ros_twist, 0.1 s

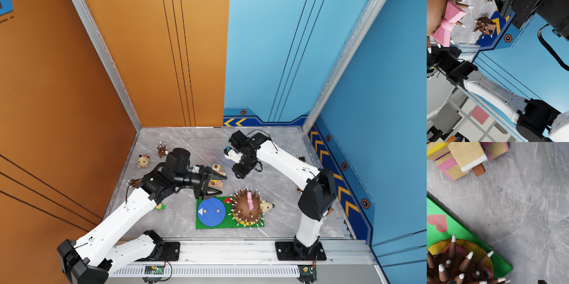R 297 -73 162, 10 7 -99, 73 -69 3, 55. L 162 30 305, 3 -93 -38, 56 -30 78, 56. Camera -124 56 884, 65 0 -76, 0 -100 -1

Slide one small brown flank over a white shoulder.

right_twist: {linear: {x: -0.053, y: -0.092, z: -0.005}, angular: {x: -0.06, y: 0.02, z: -0.36}}
right_gripper: {position: 0.055}
left_twist: {linear: {x: 0.000, y: 0.000, z: 0.000}, angular: {x: 0.00, y: 0.00, z: 0.00}}
left_gripper: {position: 0.055}
